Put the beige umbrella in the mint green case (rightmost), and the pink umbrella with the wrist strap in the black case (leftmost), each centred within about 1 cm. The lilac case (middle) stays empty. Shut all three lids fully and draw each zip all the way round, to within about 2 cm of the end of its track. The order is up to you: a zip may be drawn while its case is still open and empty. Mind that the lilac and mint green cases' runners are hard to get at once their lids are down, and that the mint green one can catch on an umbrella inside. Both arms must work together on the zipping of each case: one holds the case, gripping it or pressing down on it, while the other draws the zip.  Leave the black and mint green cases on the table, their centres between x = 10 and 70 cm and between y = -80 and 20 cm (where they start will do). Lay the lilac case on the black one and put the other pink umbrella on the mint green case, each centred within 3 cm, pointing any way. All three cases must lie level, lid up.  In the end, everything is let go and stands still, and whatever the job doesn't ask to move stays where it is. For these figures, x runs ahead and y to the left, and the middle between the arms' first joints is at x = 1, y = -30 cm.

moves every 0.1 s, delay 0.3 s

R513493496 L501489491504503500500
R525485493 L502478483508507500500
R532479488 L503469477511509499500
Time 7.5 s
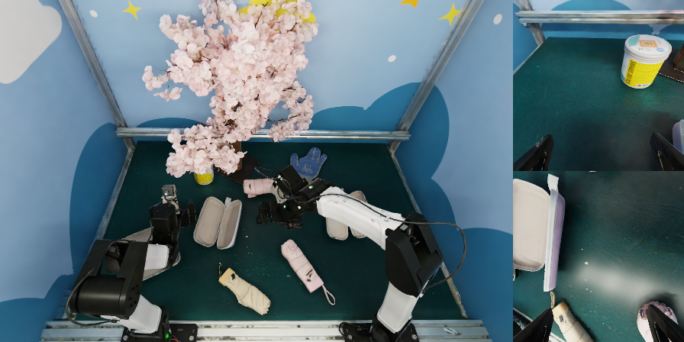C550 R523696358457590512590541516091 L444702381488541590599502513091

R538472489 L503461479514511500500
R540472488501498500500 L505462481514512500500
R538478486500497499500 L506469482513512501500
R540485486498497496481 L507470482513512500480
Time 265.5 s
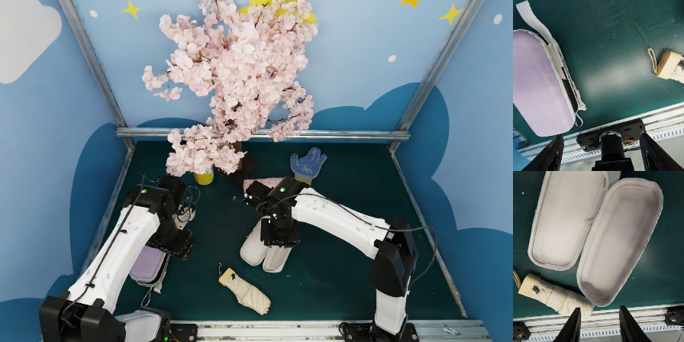C550 R529690335502600498600498498038 L456684329499600498593501464071

R510504501518476512505
R507504503518476512508
R505503504518476513505
R501501505517478512508 L515501503500501498500
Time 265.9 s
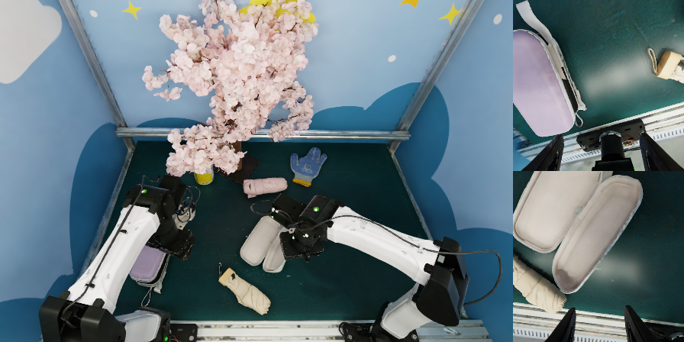C550 R540689329494599510598504520048 L456684329499600498593501464071

R499500505515480511506 L529503507501502496500
R496499504514481510500 L541504511502503494500
R493499504510486508500 L532503510502500494500
R494499502509486509505 L534502511503498493500
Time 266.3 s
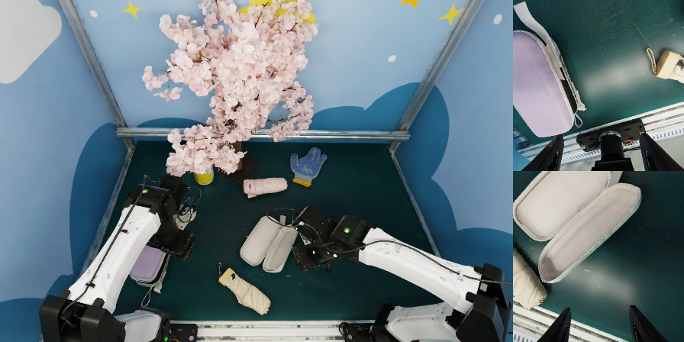C550 R547691327482596522591508541058 L458685329499600498593501462071

R495499502509486509505 L537502512503498492500
R499501499510484510500 L545503513503500492500
R495498500508486509500 L536502511502499493500
R494498500509486509505 L536502511502499492500
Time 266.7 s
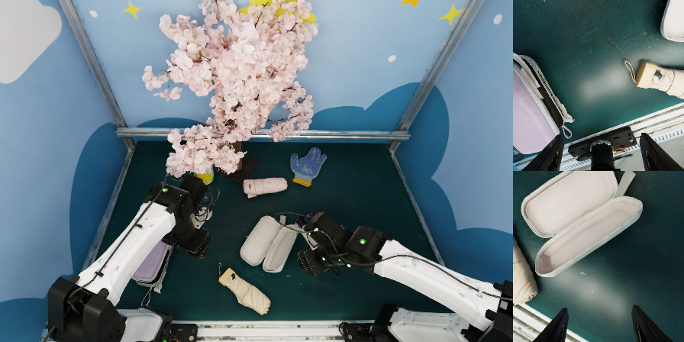C550 R550692327474592529584507554064 L470686332503600500591497458071

R493498500509485509505 L538501512502499492500
R497500497510483510500 L545502513502500491500
R494497499508486509500 L537502511502500492500
R494497499509485509506 L537502511502499492500
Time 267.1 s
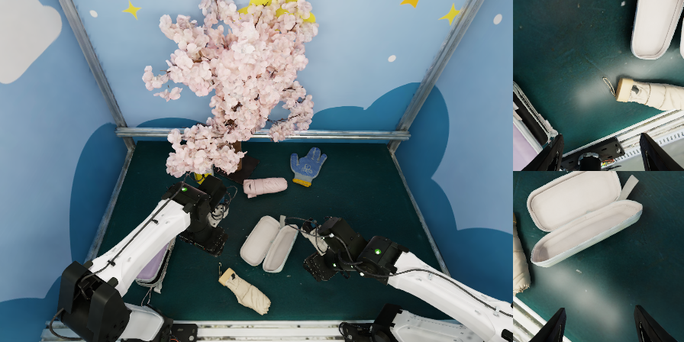C550 R553693327467589533578506562068 L480687334507600500589494455071

R494497498509483509506 L540501512502500492500
R497499497510483509500 L544502513502501492500
R494497497508484509500 L538502511502501492500
R491496498508485509505 L532502510502500493500
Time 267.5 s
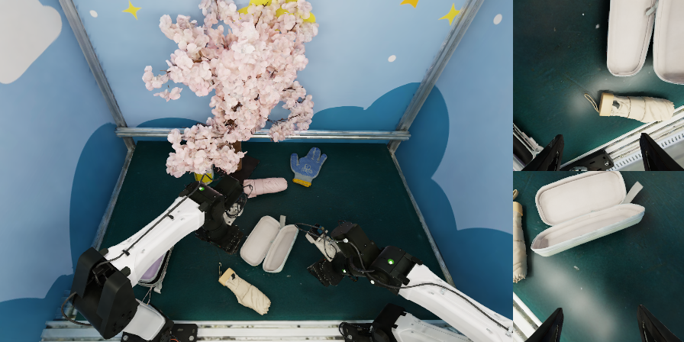C550 R556694326460585535571505570073 L491688336512599501588490453071

R490495498507486508505 L528500509501499493500
R491496498507487508500 L527500509501499494500
R491496498506488507500 L524500507501500494500
R491495499506489507500 L520500506501500495500
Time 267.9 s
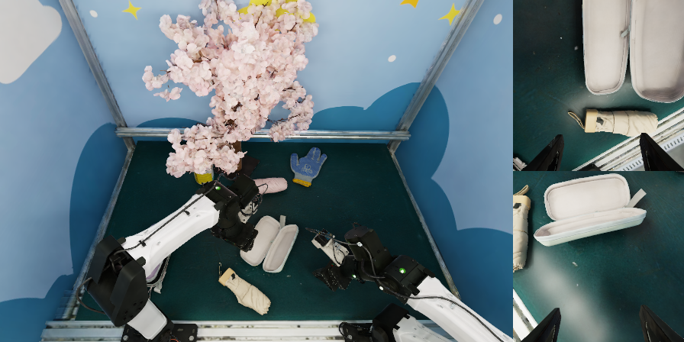C550 R559695325453580537564502577078 L501690339517599502586486451071

R490494499505490507500 L517500505501500495500
R490494500504491507500 L516500505501500496500
R491496500504491507500 L516500505500500496500
R491496499504492507500 L516500505500500496500
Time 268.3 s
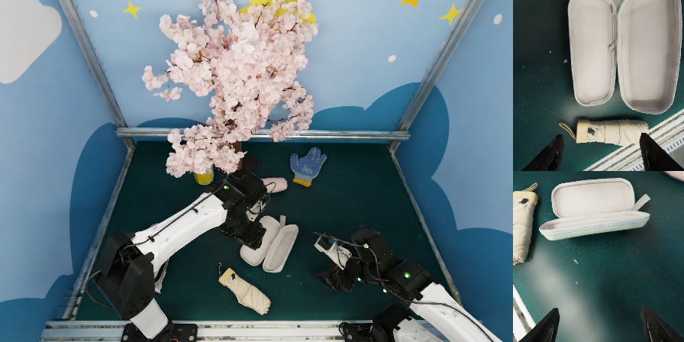C550 R560695324449577537559500581079 L507690341520598503585484450071

R491496499504492506500 L515500505500500496500
R490494499503493506500 L512500503500500497500
R490494501503494506500 L509500502
R490495501502495505500 L507499502
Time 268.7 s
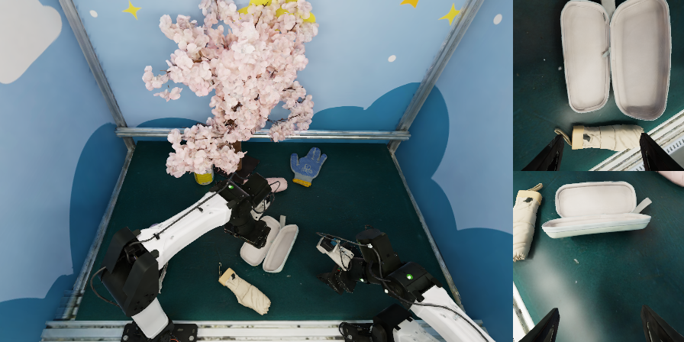C550 R561695324446576537556499583079 L510690342522598504584483449071

R490495500502495505500 L506499502
R490495500502495505500 L506499502
R491496501501496505500 L505500502
R493497501501498503500 L504500501
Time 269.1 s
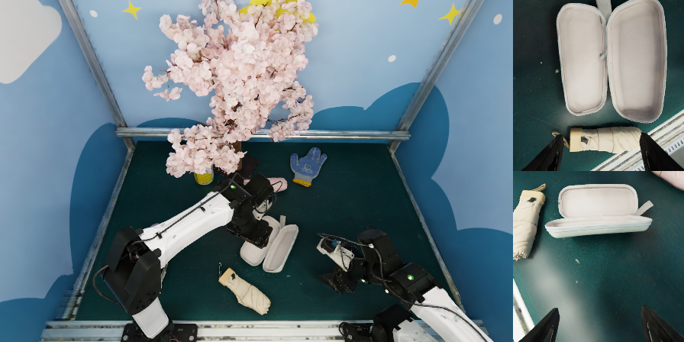C550 R561695323445575536554499584079 L512690342522597504584483449071

R496499501 L503500501
hold
hold
hold
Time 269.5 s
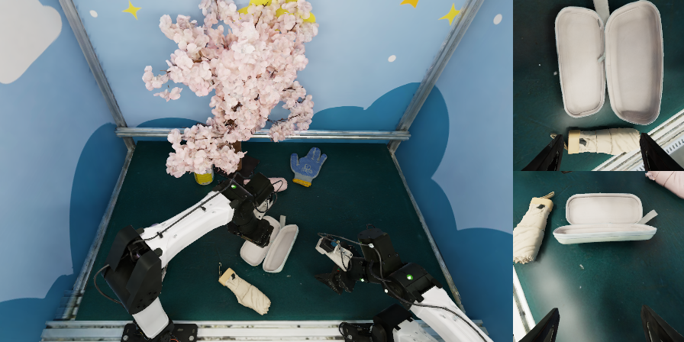C550 R559694324441572536551499586079 L513690342524597504584481449071

hold
hold
L509506506498499507509
L519513513497498515509
L524520517495497522515
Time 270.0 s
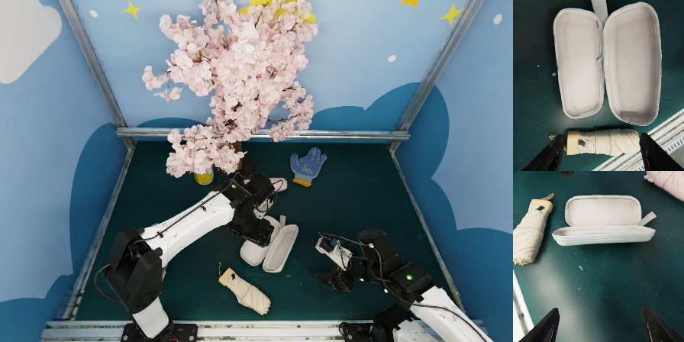C550 R559694324440572536551499586079 L513690342524597504584481449071

L517525515494495527510
L501529508495495523506
L489531502497496518500
L481534495498497513500
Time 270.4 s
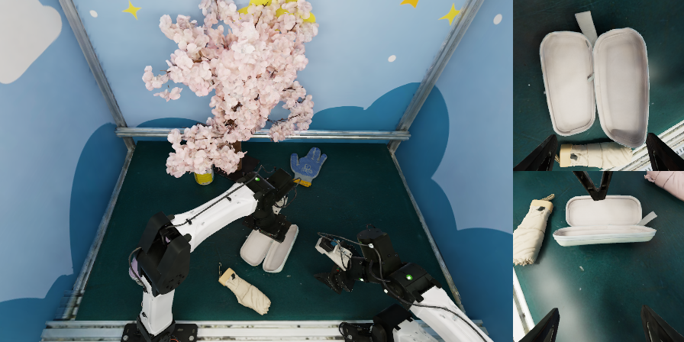C550 R558694324440572536551500586079 L524694348516599501585487449086

L484535495499498509500
L489539496499498507500
L495537498500499505500
L497528499501499504500
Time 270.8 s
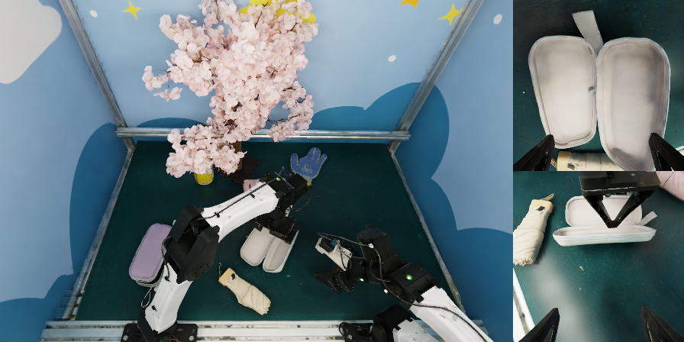C550 R559694324440572536551500586079 L526703350503600498588497452089

L497525499501500504500
L496523499501500503500
L495523498501500504500
L493521497500499505500
